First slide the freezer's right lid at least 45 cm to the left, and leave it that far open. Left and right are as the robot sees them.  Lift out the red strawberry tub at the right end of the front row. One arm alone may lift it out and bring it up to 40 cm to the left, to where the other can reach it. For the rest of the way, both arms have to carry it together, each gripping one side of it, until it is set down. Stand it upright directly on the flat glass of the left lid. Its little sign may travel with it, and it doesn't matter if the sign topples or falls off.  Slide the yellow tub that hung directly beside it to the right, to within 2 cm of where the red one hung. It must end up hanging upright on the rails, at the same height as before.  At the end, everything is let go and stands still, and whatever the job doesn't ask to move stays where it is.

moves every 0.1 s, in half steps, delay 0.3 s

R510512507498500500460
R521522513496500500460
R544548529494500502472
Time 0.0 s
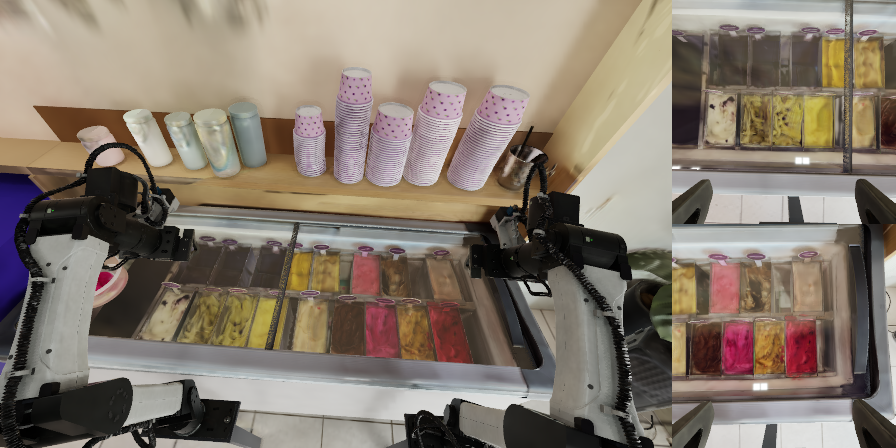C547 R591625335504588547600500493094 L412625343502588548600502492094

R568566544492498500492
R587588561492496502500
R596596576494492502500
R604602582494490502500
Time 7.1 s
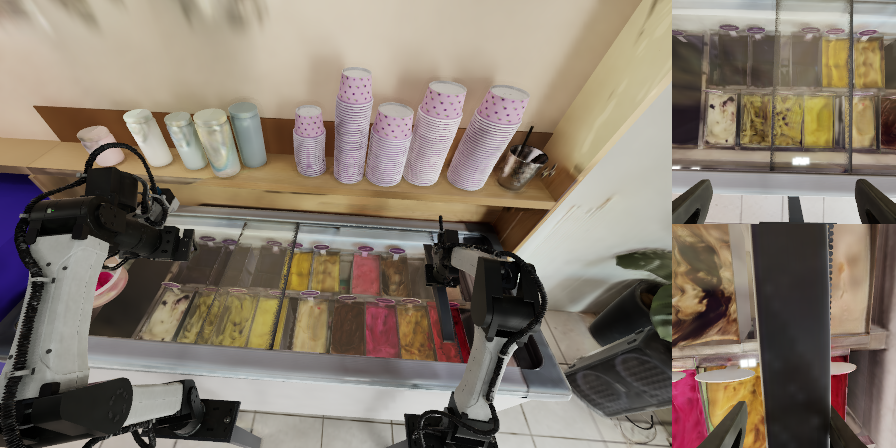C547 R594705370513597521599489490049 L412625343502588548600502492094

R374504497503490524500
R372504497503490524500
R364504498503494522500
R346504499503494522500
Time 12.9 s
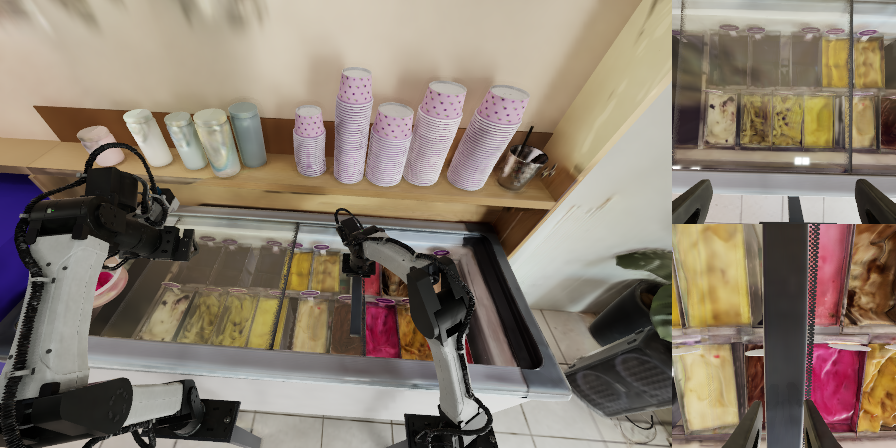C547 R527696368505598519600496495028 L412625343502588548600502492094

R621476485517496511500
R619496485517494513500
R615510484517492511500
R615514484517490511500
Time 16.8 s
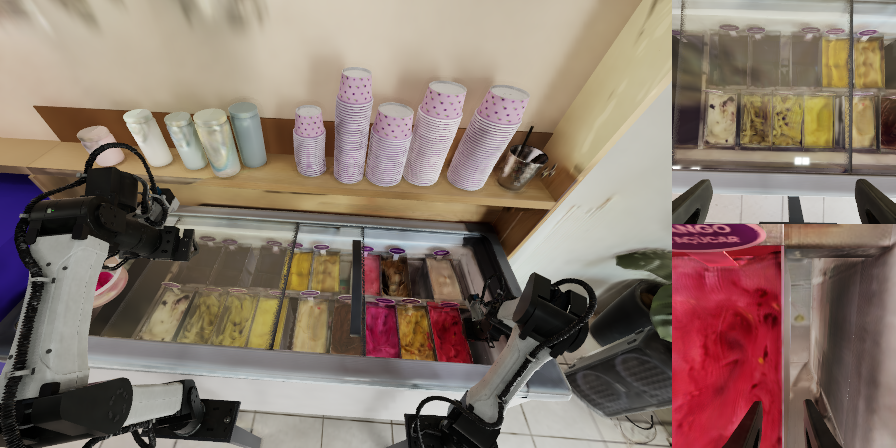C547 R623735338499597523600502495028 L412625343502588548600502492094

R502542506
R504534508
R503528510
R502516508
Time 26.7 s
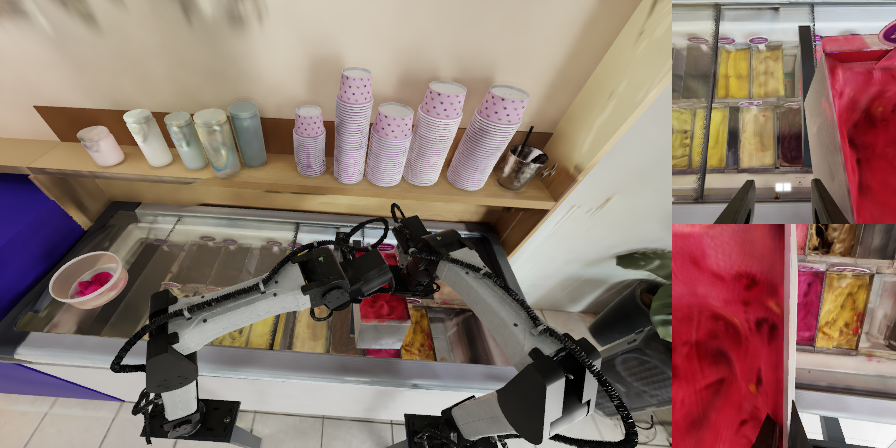C547 R544659334491599514600509501005 L507643335505579561599502489037

R486488577523514487496 L496498506506496506500
R494488578525512485496 L494500504506496508500
R496488578523508487496 L494500504506496508500
R496488578523508485496 L494500504506496508500
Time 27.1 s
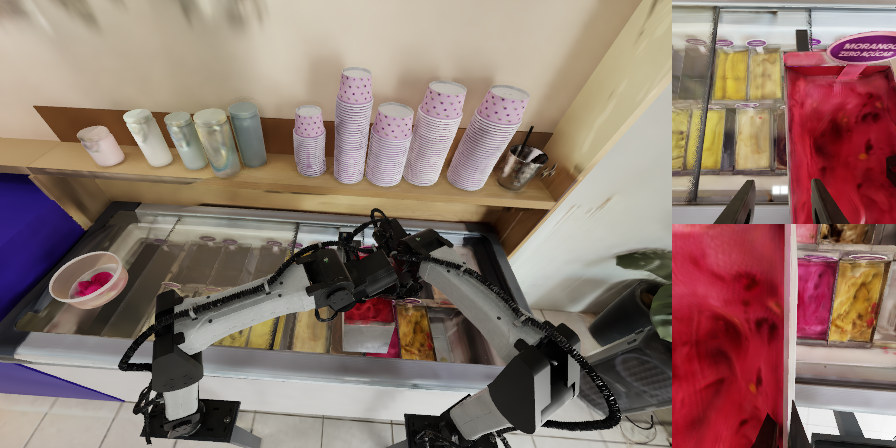C547 R538660333492599512600508498005 L508643335505578562599502490037

R496488576523506487496 L494500504504498506500
R496488576523506487496 L494500502504498504500
R496488570523506489496 L496498502
R501488560523504489496
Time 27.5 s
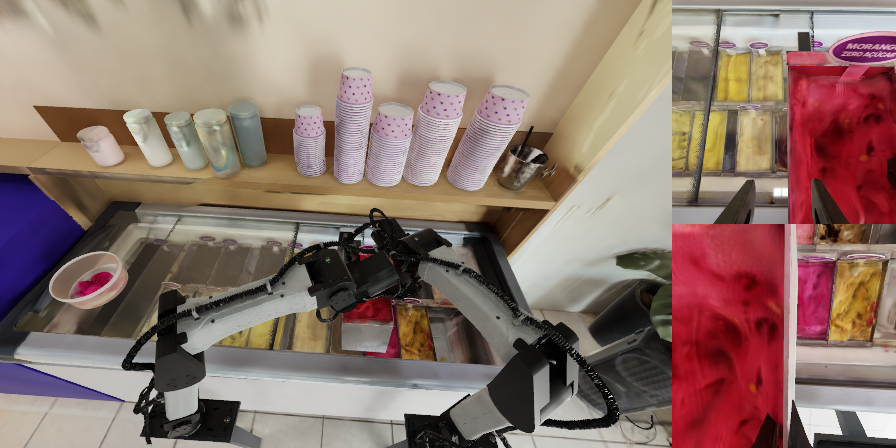C547 R538660334493599513600507496005 L508643335503577564600504491037

R503488548520504493496
R506486534516502493496
R507490522512502495496
R505494512508502496496
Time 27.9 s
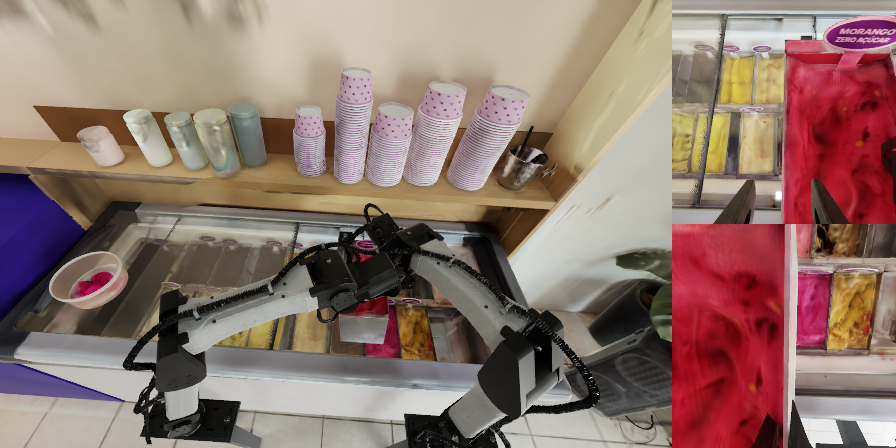C547 R537660339496599516600505495005 L508642336502576565600505492037

R504498508504500496496
R504498504
R502498504
hold
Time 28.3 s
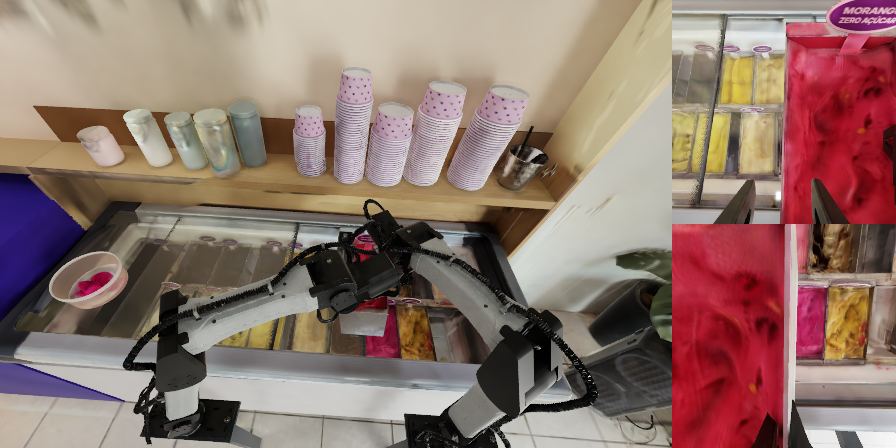C547 R538659342498598521600503494005 L508642336502576565600505492037

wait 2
L500508500
L498514502498504502500
L498530506
L497544510498506502500
L499546514500506498500
L505536516500506492500
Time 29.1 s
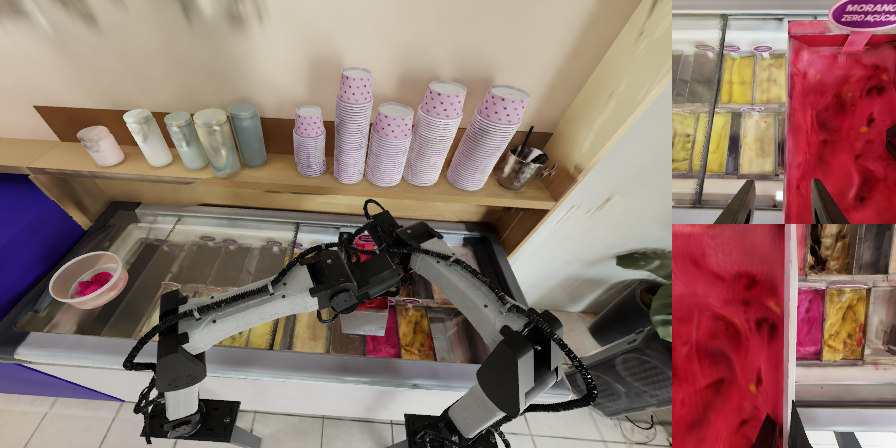C547 R538659343499598522600502494005 L507644336500577564599507492037

L507520516503504488500
L507506518503504486500
L501500514501504488500
R496496498 L499494512501502490500
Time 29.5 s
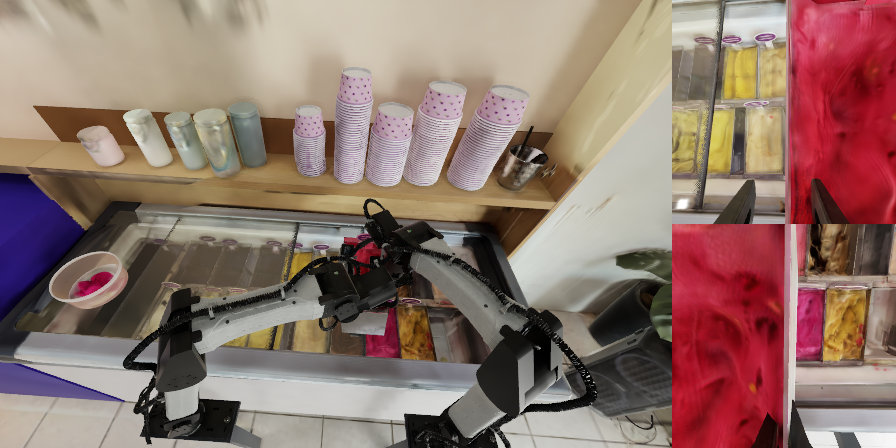C547 R538659343499598522600502494005 L507654336498577563599511489037

R494496498 L497492510498502492500
R494496498 L496492506498502494500
R494496496 L496492506498502494500
R494496496 L496492506498502494500
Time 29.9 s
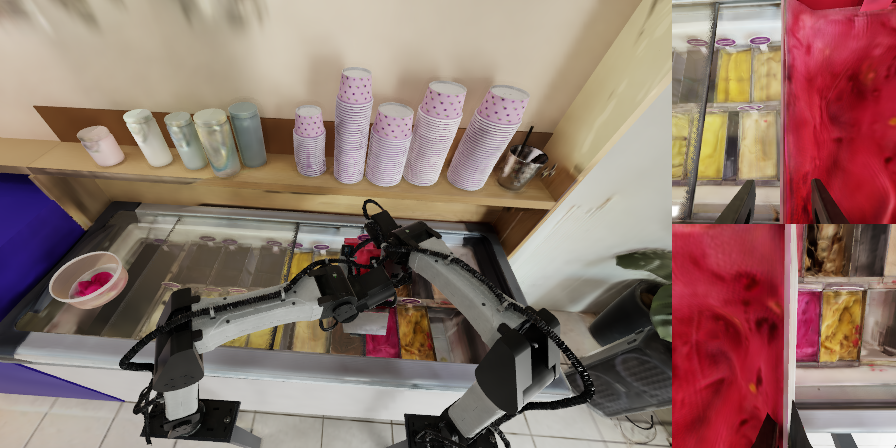C547 R538659343501598522600500494005 L508655337501576565599509489037

R494496496 L496492506498502494500
R494496496 L496492502
R494496496 L498492500
R494496496 L502492498
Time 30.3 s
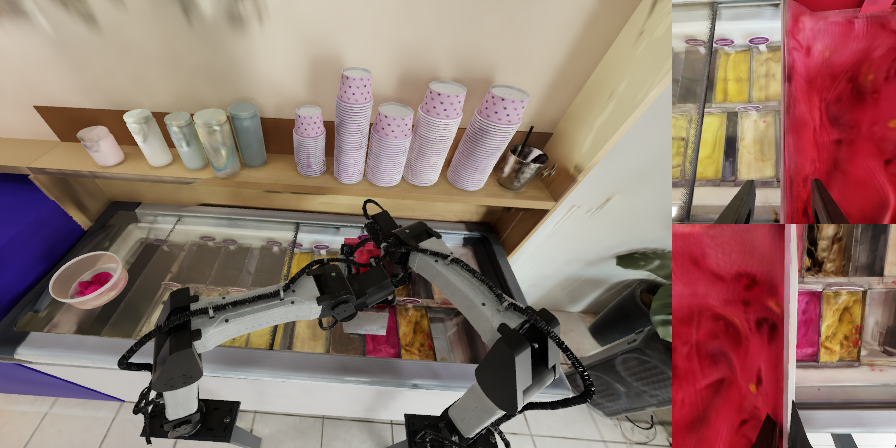C547 R538659343501598522600500494005 L508655338502577564599507489037

R494496496 L502494500
R496496496
R496496496
R498496498
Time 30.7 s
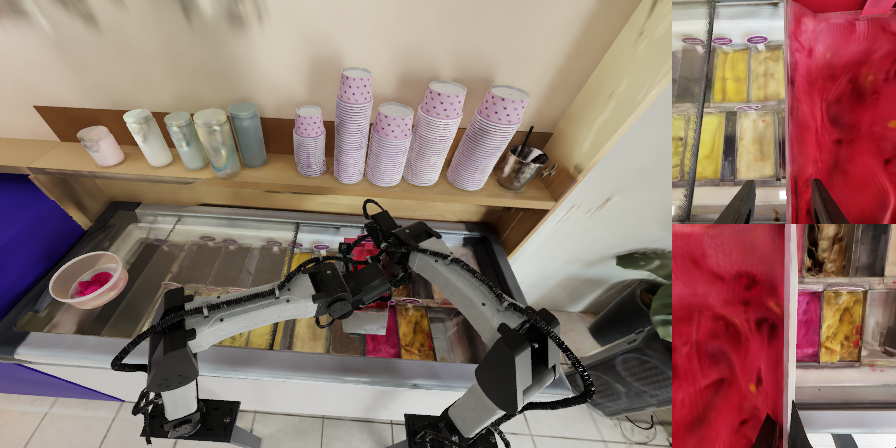C547 R538659343500598522600501494005 L507655338503577564599506488037

R500496498
R502496498
R502496498
R502496498
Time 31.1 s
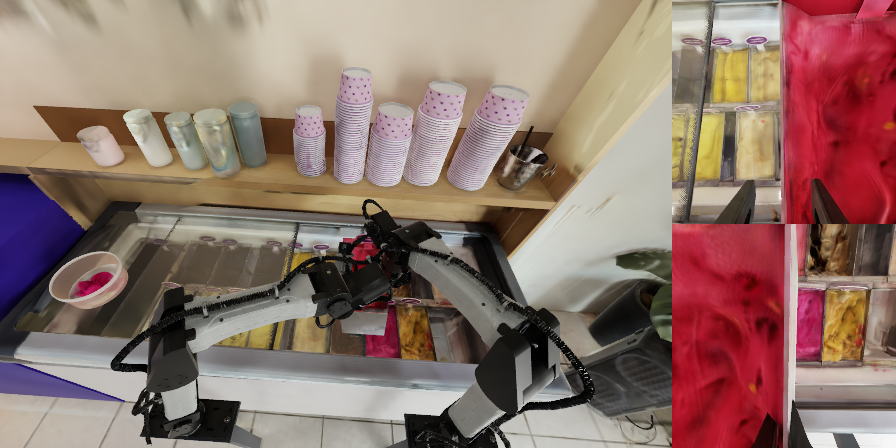C547 R538659343499598522600502495005 L507654338503577564599506488037

R502496498
R502496498
R502496498
R502496498
R502496498 L500498500500500500463
L500498500500500500463
L500498500500500500486
R504498498 L496502500
R506498496
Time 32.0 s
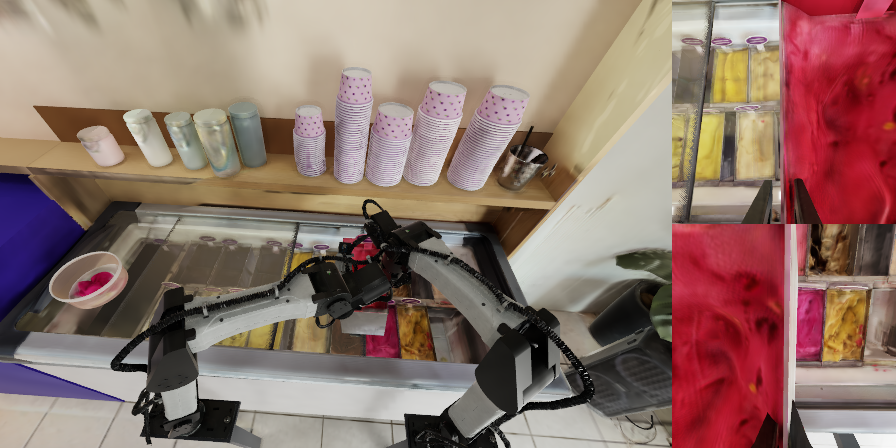C547 R537659343499598522600502495005 L508654338504577564599505488009

R506498496
R506498496
R506498496
R506498496
R506498496
R506498496
R506498496
R506498496
R506498496
R506498496
R506498496
R506498496
R506498496
R506498496
R498500496 L492502500
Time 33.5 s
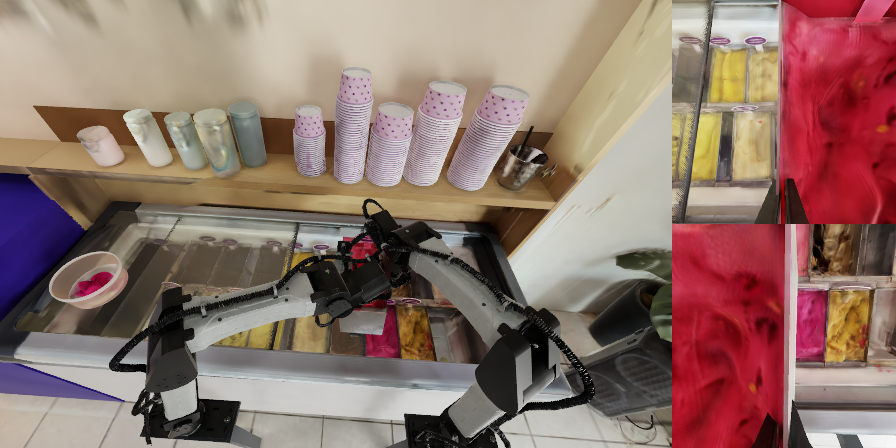C547 R537659343498598522600504494005 L508654338505577564599503489004

R490500495 L484502499
R476502497500500498496 L468504500
R460504496 L454506497502500504497
R440508497500498500496 L436508496
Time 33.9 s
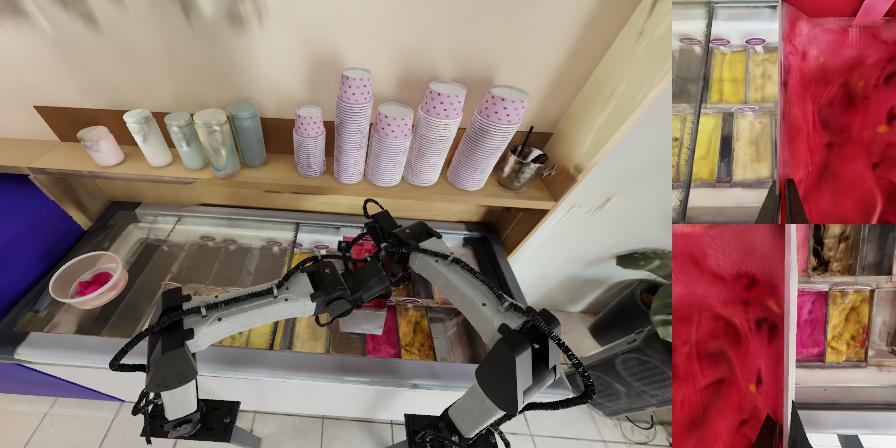C547 R537659343498597522600504494005 L508654338505577564599504489004

R426510502 L422510498500498506497
R411514509500496500496 L408514503500496506497
R399522514498492500496 L395518506498494508497
R393528512496492500496 L392524504496494508497
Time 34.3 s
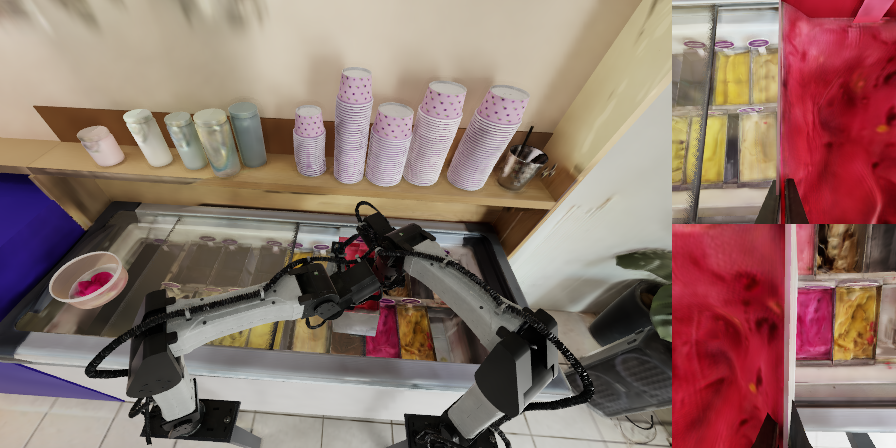C547 R532659342497597524599505491005 L503653337506576565599504486004

R393530510496494500496 L392524502494494508497
R397530506496494500496 L394524500494496506497
R400530504496496498496 L396524498494496506497
R402530504496496498496 L398524498496496506497
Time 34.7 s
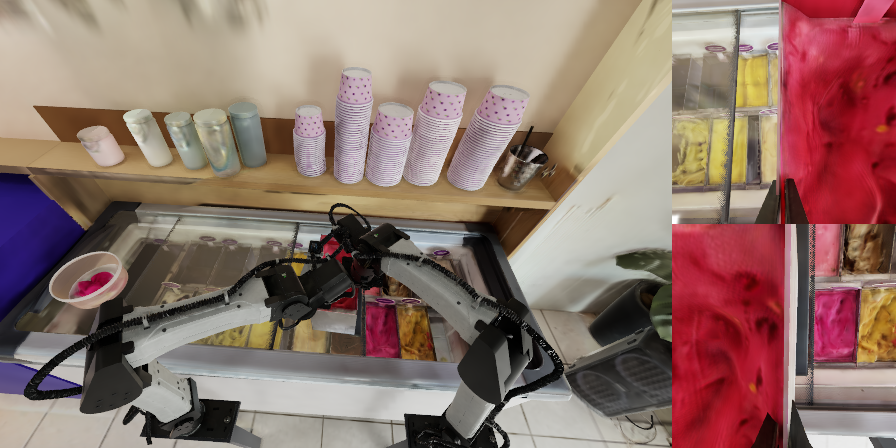C547 R517659343494597525599508492005 L488653338504575566599507486004

R404528505496494496496 L398522498496496504497
R408528503496496496496 L402522496496496504497
R412530499496498496496 L404522495494498502497
R414530499498498498496 L406522493494500502497
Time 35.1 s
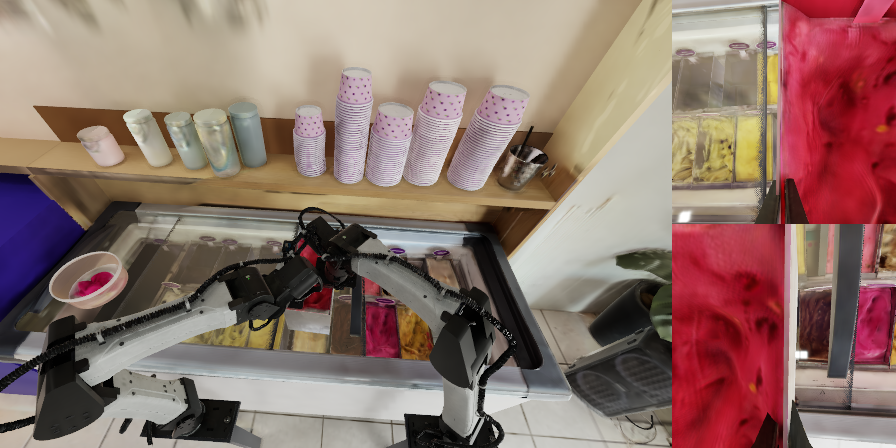C547 R499661343490596525599513493005 L470654339499575566599512488004

R418530499498500500496 L408522493494500502497
R424530500498498498496 L416524493
R432528502500498498496 L422524494
R440528503502496496496 L430526494498498494497
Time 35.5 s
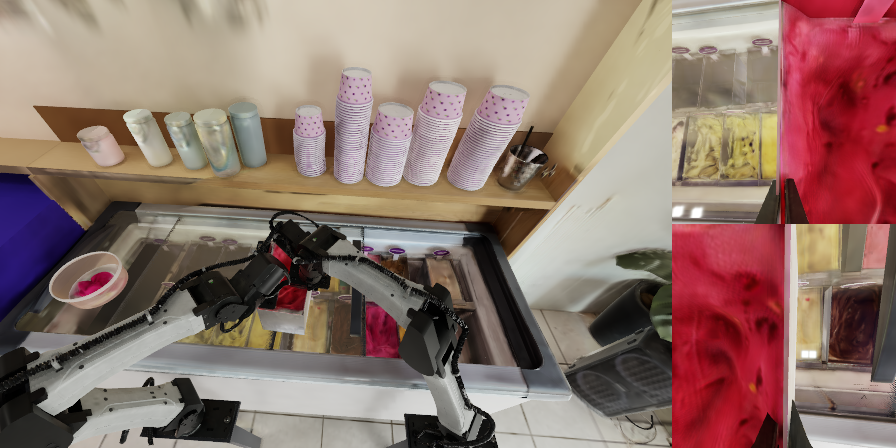C547 R482664343485596524598517492005 L454655338496575565598516487004

R446528503502498496496 L434528494498498492497
R454530505504496496496 L442530495499496490497
R458530508504496496496 L446530497499496490497
R469532508506494494495 L460534498501494488497
